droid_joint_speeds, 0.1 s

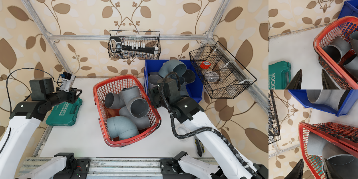R joints 31 68 74 -43 6 93, 311 -144 316, 73 33 -60, -54 -26 -80, 37. L joints 0 63 69 -42 14 10, 328 265 316, 79 -25 -57, -30 -95 0, 36. Camera -54 -59 799, 63 1 -78, 0 -100 -1

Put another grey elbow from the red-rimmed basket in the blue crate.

[0.22, 0.13, 0.13, -0.10, -0.12, 0.18, 0.62, 0.00, 0.00, 0.00, 0.00, 0.00, 0.00, 0.62]
